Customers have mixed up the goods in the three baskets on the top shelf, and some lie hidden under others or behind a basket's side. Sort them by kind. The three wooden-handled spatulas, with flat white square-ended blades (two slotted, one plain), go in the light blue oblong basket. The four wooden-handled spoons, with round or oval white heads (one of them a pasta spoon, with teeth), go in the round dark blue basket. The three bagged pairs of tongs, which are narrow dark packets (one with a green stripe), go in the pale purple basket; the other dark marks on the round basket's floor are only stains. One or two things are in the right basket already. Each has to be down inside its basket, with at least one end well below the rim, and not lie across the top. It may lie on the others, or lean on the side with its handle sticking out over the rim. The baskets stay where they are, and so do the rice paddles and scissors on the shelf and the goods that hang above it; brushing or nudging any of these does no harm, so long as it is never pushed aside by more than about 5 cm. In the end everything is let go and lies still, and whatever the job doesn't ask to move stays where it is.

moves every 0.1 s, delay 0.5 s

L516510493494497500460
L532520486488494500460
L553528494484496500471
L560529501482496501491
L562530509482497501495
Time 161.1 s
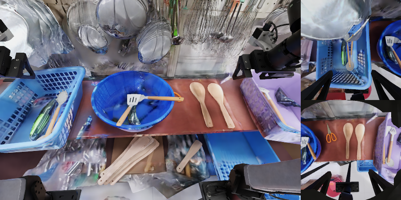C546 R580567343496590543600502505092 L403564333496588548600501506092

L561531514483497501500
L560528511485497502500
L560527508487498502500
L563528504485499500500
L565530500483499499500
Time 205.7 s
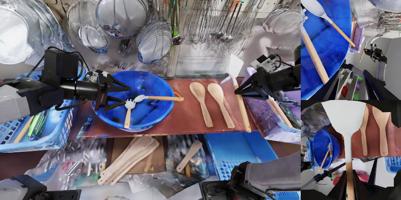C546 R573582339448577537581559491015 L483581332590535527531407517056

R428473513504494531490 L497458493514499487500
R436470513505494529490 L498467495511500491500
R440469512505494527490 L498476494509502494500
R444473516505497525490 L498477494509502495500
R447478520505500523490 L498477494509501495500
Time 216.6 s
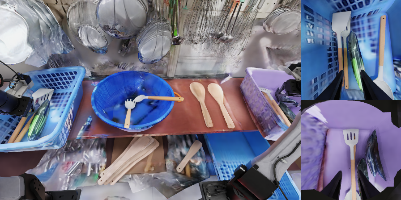C546 R663613372503589545600500494040 L383611337485590540598517498042

R502507501 L512532488493496491500
R501504500 L512522485494496491500
R500504500 L512516484494496491500
R499504499 L512515482493496491500
R499504499 L513515480492497491500
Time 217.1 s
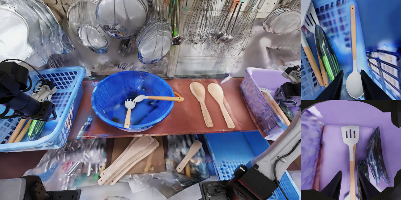C546 R664619372503591542600500494040 L401617334498595532599506488042

R499504499 L513516479492497491500
R499504499 L513516479492497491500
R499504499 L513516478491497491500
R499504499 L513516478491497491500
R499504499 L514516478491497491500
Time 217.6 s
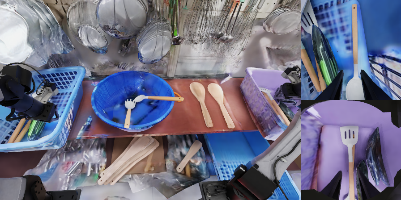C546 R664619373504591542600499494040 L401620336497594534599506490042

R499504499 L513516478491497491500
R499504499 L513516478491497491500
R499504499 L513516478491497491500
R499503499 L513516478491497491500
R499502499 L513516478491497491500
L512514479492497492500
L509510483493498494500
L506506487494499496500
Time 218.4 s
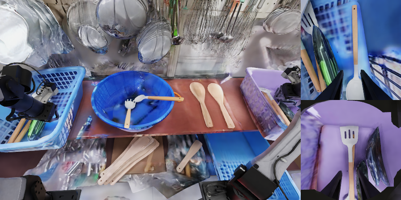C546 R664620373504591542600498495040 L401620336497594534599507490042

L504504489495499497500
L503503490496499497500
L503503490496499498500
L503503490496499498500
L503503490496499498500
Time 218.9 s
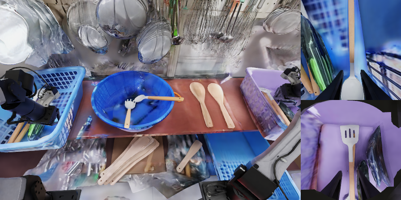C546 R664620372503591542600499495040 L403623333502595531600501491042

L502503490496499498500
L502503490496500498500
L502503490495500498500
L503503490495500498500
L503503490496500498500
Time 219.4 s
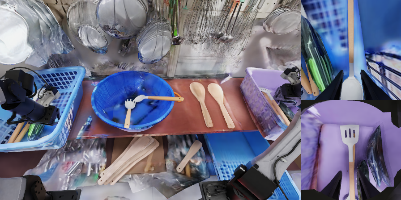C546 R664620372503591542600499495040 L404623333503595531600500492042

L502502491496500499500
L502502491496500499500
R509505512503500496500 L496509498497499503500
R517509524506500492500 L489515505499498507500
R513524522504500495500 L490522504497498507500
R505538515501501499500 L492523505498499507500
R502536508 L494519505499499505500
R501529505499502501500 L495515504500499504500
R504517505 L495511502500499503500
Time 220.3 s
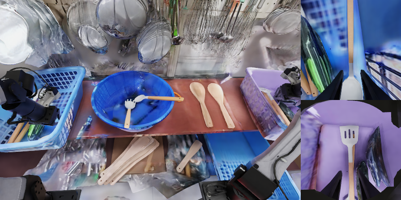C546 R665620374505590543600497495040 L404624333503595530600499492042

R503510504500502500500 L496508500499499503500
R501503501 L500504499500500500500
R500498499499502503500 L503502499500500498500
R500498499499502503460 L503502498500500498460
R500498499499502503460 L502501499500500498460
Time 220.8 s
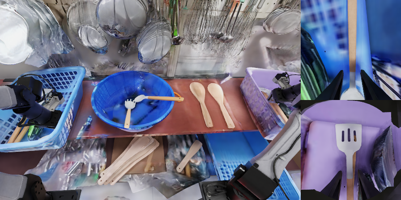C546 R666632378506590543600495497040 L403632334500596526600502492042

R499499499499502503483 L501501498500500499481
R499499499499502503486 L501501498500500499482
R499498499499502502486 L501501498500500499482
R499499499499502502486 L501501498499500499482
R496486492499501503490 L498484498499499502490
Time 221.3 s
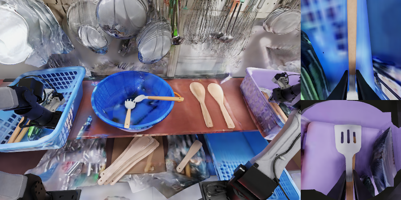C546 R666632379507590544600494497016 L403633335501596526600501492020

R492474485498501504490 L495467497499499504490
R491451480499500503490 L495455497499499504490
R492428476501499501490 L496448498500499504490
R493413478504498499490 L497450499501499504490
R500404483508499496490 L497455499500500503490
R501423488508500496490 L498469496499500503490
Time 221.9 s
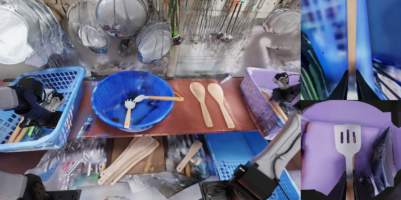C546 R666632379507590543600495496015 L403633334501597526600501492019

R498447491506500498490 L498480494499499503490
R493479492501501503490 L502498491497500500490
R493498494498503505490 L505509492496500497490
R495496496499503504490 L504509493497500497490
R498495496500503503490 L503508493497500498490
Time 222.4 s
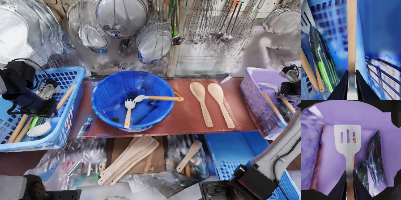C546 R664616374506590542600494498015 L403617338500596530600503492019

R499495495500503503490 L502503497
R499495495500503503490
R499495495500503503490
R499495495500503503490
R499495495500503503490
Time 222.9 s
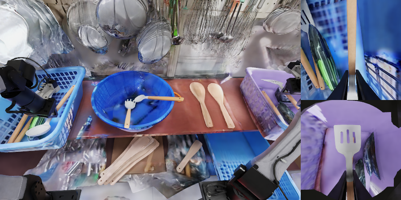C546 R664612372506590543600494498015 L403618337501596527600501492019

R498495496500503503490
R499494498
R500494500
R501493501
R502493502
R502493502
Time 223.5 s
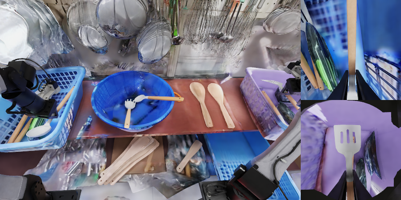C546 R663612372505591542600496496015 L404618336501597526600501492019

R502493502 L496472494502497511490
R502493502 L493444488505494522490
R502493502 L502420482507494525490
R502493502 L508407476510493524490
R502493502 L518417477507490517490
R502493502 L525433478503486512490
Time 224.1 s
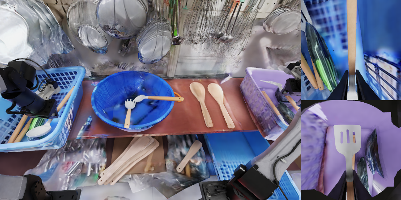C546 R662612371504591541600498495015 L404618336501597526600501492019

R502494501 L534445489503481506490
R501497501 L540450498506477502490
L546460507509473499490
L550467512512471496490
L554477515514468494490
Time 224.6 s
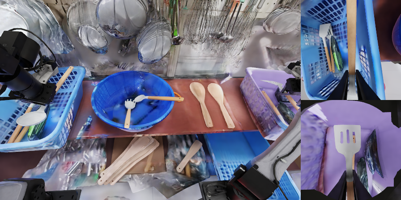C546 R662612371505591541600497495014 L414590334483591538598521494019

L558484518517466493490
L559494521519465492490
L559501524520465492490
R488490496500500505490 L556512529522465493490
R476480492499501510490 L556520534524466495490
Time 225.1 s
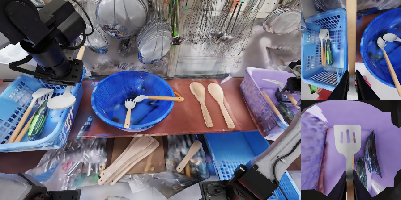C546 R663611372505591542600497495014 L440573337481589543598515512019

R466467489500502513490 L551534538525469497490
R459457487502502515490 L545543541526471498490
R450458484502502516490 L525557537524475504490
R444456480502502517490 L512565534521479509490
R440455480504503516490 L494559527517486514490
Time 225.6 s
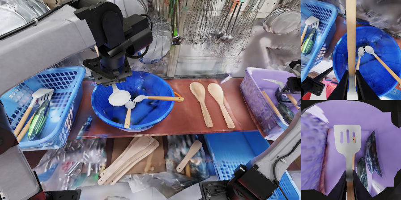C546 R662610372503591542600499495014 L471577344475585547588499547019

R437461479504502517490 L483553521513491517490
R434470481504502518490 L478536515509496517490
R433475484504501518490 L479522514508499515490
R433479488505501516490 L482511512506502514490
R435479491507500514490 L483508509503504515490
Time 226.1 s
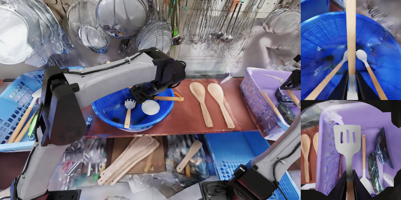C546 R650598367490589544598516491014 L487604355458575551571492570019

R436481494508500513490 L485505504501502512490
R438481497509500513490 L485503499498501511490
R439484499508500513490 L486501499499501510518
R438486499508499514490 L486500500499501510518
R437488499507499514490 L486500500499501510516
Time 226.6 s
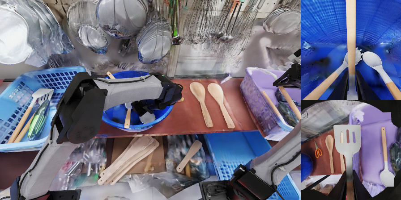C546 R628589360474584548593536488014 L484620356448568551568498573019

R436489498506499514490 L486500500499501510500
R436488499506499515490 L496480502500508497500
R437488499506499515490 L507460505500515485500
R437488500506499516490 L510441503503521475520
R437488500506499516490 L514423505507523467520
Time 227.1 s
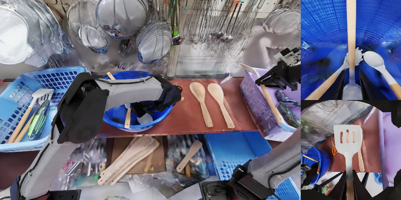C546 R605584357460576551584552489014 L484621356447568551569499573035

R437488501506499516490 L511426501510523466511
R438487501506499517490 L512439498510523467500
R438486501507498517490 L513454493509524469500
R439484501507498517490 L516458491510524469500
R439483501507498517490 L517456489512524467500
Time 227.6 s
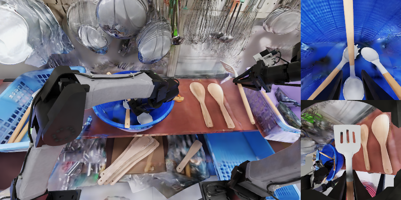C546 R580582356446566552573567491014 L485614354464576554576490565050

R440481501508499518490 L518452487514523465500
R443481501508500518490 L518451484515523464500
R445481502509502517490 L519450482516523463500
R447477501510502518490 L518450480517523463500
R447475499510503519490 L516449478517523462500
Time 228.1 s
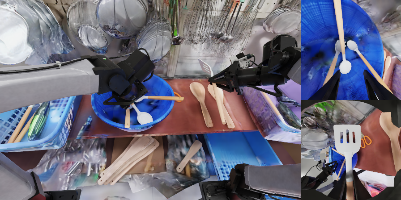C546 R554580353432554549559581493014 L486596348512579560577454544056

R449473497511503520490 L514446475517523461500
R450470495511503521490 L511443473517523460500
R451474495510504522490 L508441470517523460500
R452478496509504522490 L504440468516523460500
R454478492508504522490 L500443468516521463500
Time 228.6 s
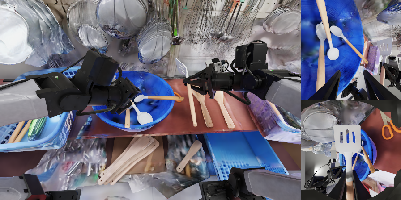C546 R530579349420539545541591494014 L488588337556561556559423524056

R456477490508504523490 L497445468515519466500
R462476490508504521490 L496456475513514474500
R468476491508505519490 L495467483511509480500
R476479493508505515490 L495472490510504486500
R482485493507503512490 L495475495510501490500
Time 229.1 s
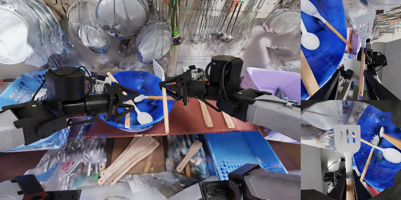C546 R507578342411522539522597494014 L489580326587528541526404509056

R491488498507504509490 L497482499507500494500
R498489502507505507490 L498491502504499497500
R501484500507504506490 L497493502504499497500
R501481497507502506490 L497492502504499497500
R501482497507502506490 L497492502505498497500
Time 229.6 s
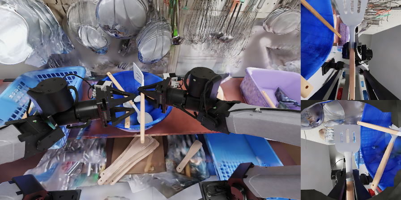C546 R490578335407509535507599493014 L489575319595506529505400506056

R502482497507502505490 L497491503505498497500
R502482498507502505490 L497491503506498498500
R502482498507502505490 L497491503506498498500
R502482498507502505490 L497491503506498498500
R502482498507502505490 L497491503506498498500
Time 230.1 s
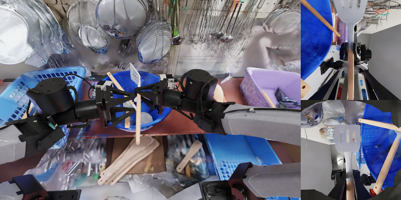C546 R488578335407508535505600492014 L489575319596505528503400507056

R502482498507503505490 L497491503506498498500
R502482498507502505490 L497491503506498498500
R502482498507502505490 L497492503505498498500
R502482498507502505490 L497493502505498498500
R502482498507503505490 L498496500504499499500
R502482498507503505490 L499497500
R502483498507502505490 L499498500
R503484500507502505490
R503484500506503505490
R503484500506503505490
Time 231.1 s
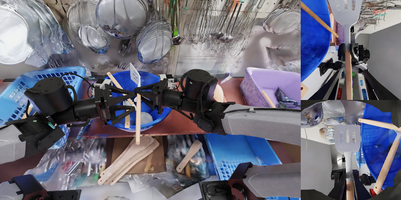C546 R488578335407508535505600492014 L489573320596503529502400504056

R503484500506502505490
R503484500507503505490
R503484500507503505490
R503484500507502505490
R503484500507502505490
R503484500507502505490
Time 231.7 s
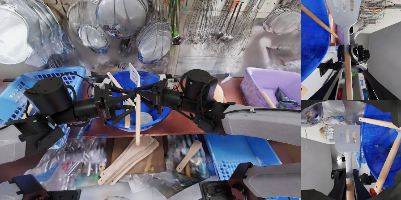C546 R488577334406507534505600492014 L489573320596502529502400503056

R503484500507503505490
R503484500507503505490 L508497510501497499500
R503485500506502505490 L517494520502494498500
R502486500506502504490 L524497520501495498500
R502487500506502504490 L528495516500497498500
R502487500506502504490 L522489509
R502487500506502504490 L516487506502500498500
R502487500506502504490 L511489504501500498460
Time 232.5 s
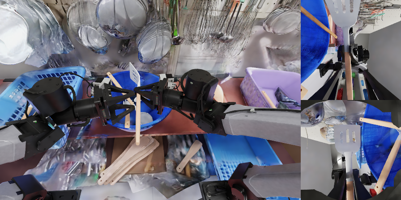C546 R488577334406507534504600493014 L489573321595502531501400502056

R502487500506502504490 L509491503500501498460
R502488500505502504490 L509493502500501499460
R502489500505502504490 L509494502500501499460
R501491499504501503490 L508495502499501499460
R501493499503501502533 L508496502
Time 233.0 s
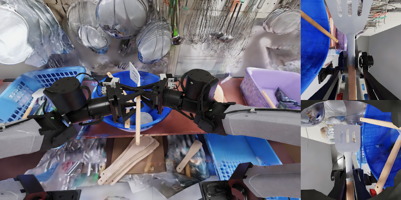C546 R488576334406506535504600493014 L495575325594502534502400502050

R501493499503501502533 L508497502
R501494499503501502531 L508497502
R501494499503500502531 L508497502
R500494499503500502531 L508497502
R521508497499496490531 L483515482491505508490
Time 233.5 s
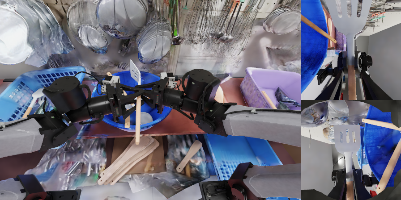C546 R488575334407504536502600495014 L495574325594501534501400500043

R542522494495493479531 L457533462485510516490
R566523502494494473530 L437521462484507517490
R500500500500500500506 L500500500500500500483
R500500500500500500500 L500500500500500500485
R477507485498494503500 L526500497502506497485
R498517503495500498500 L509506503497502500485
R502514507496501498500 L501493502
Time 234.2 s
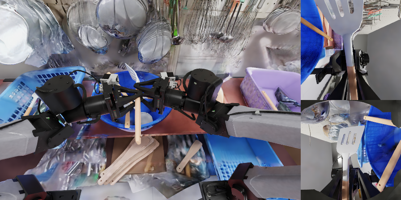C546 R490575333406506533506600497046 L493574323595503531503400501016

R501516506495501497500 L502492501
R501518506494501496500 L502492501
R500519505494501496500 L502492501
R500519505494501496500 L502492501
R500519505494501496500 L502492501
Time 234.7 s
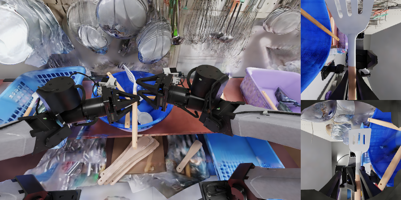C546 R491570332406502533503600503046 L492575323595505532505400501016

R500519505494501496500 L502492501
R500519505494501496500 L502493501
R501518505494501496500 L502494501
R501515504495501497500 L502495501
R501512502496500497500 L502496501
R501510501496500498500 L502496501
R501510501497500498500 L501496501
R501510501497500498500 L502496501
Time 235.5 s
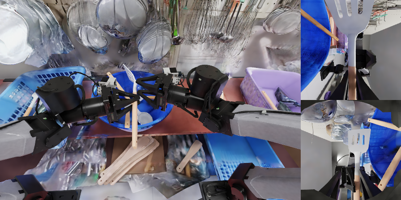C546 R490571333406502534503600502046 L492574323595504532504400501016

R500510501497500498500 L502497501
R500509501497500498500 L501496501
R500508500497500498500 L502496501
R500507500498500498500 L502496501
R500507500498500498500 L502497501
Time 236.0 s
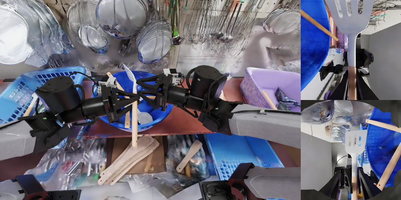C546 R491572334406503534503600500046 L492574323595503532503400501016

R501507500498500498500 L502497501
R500507500498500498500 L501496501
R500507500498500498500 L502496501
R500507500498500498500 L502497501
R501507500498500498500 L502497501
R501507500498500498500 L501497501
R500507500498500498500 L502497501
R500507500 L502497501
R500507500498500498500 L502497501
R501507500 L502497501
R500507500 L502497501
R500507500 L501497501
R500507500 L501497501
R500507500
R501507500
R501507500
R500506500
R500504500
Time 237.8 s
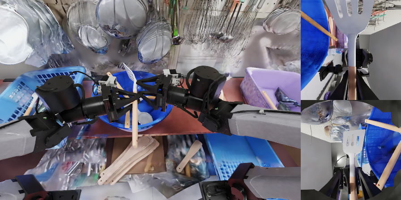C546 R491572334406504534504600500046 L492573323595503532503400500016

R500503501
R500503500
R500503500
R500503500
R500503500
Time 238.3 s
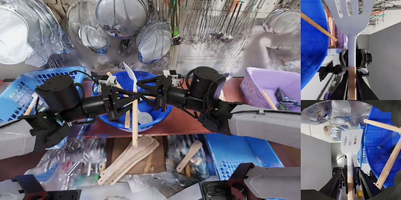C546 R491573334406505534505600499046 L492573323595502532502400500016

R500503500
R500502500
R500502500
R500502500
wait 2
R511508496499498493500 L488511491496502505490
R522515492498495487500 L475521482493504510490
R541513497499495482500 L458512479492503511490
R551506498501494481500 L449501476493504511490
R559500502502494480500 L443502480491502511490
R561497502503494479500 L442503483489502511490
R562502502501493479493 L445512489486501510490
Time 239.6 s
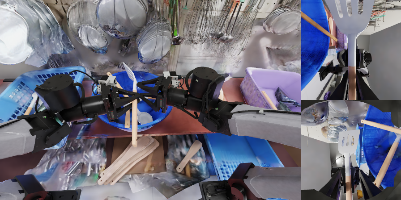C546 R492576335407509535508600496046 L491573323595504532504400502016

R562508500498492479493 L449520492483501509490
R562507498498492479500 L456522493484502507490
R563506497498492479500 L461520492486503506490
R569504495498492478500 L463521492488503505490
R573503496499493476500 L464520491490502505490
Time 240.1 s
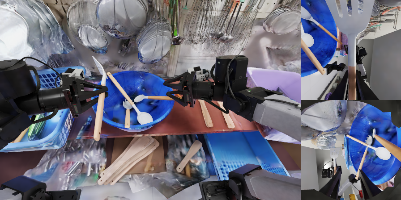C546 R517580343415533541533594492045 L467567324590514540512401506016

R574502495498493477500 L459525492490502508490
R573503494498493477500 L455531495490501511490
R573502494497493478500 L449541500489502512490
R573502495497493479500 L447548502490502513490
R573502495497494479500 L447554509494504516490
